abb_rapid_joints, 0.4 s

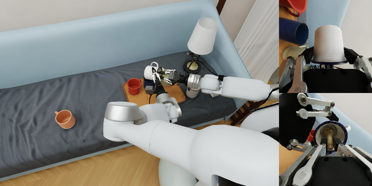R joints -31 68 -34 74 3 4 3, 589 114 201, 67 71 -24, 69 -47 55, 19. L joints 7 -56 85 -83 152 -30 63, 607 126 198, 99 -12 -11, 13 20 97, 83. Camera 12 406 974, 52 -17 -84, -31 -95 0
T_ROB_R: MoveAbsJ [-31.3,68.2,-34.4,74.2,3.4,3.5,3.2], vmax, fine, tool0;
T_ROB_R: g_MoveTo 19.4;
T_ROB_L: MoveAbsJ [6.7,-56.4,85.5,-82.8,152.3,-29.8,63.2], vmax, fine, tool0;
T_ROB_L: g_MoveTo 82.7;

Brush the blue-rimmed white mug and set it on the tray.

T_ROB_R: MoveAbsJ [-33.6,62.9,-34.2,80.8,3.6,2.8,3.9], vmax, fine, tool0;
T_ROB_R: g_MoveTo 0.0;
T_ROB_L: MoveAbsJ [6.8,-56.4,85.5,-83.0,152.5,-29.6,63.1], vmax, fine, tool0;
T_ROB_L: g_MoveTo 42.2;
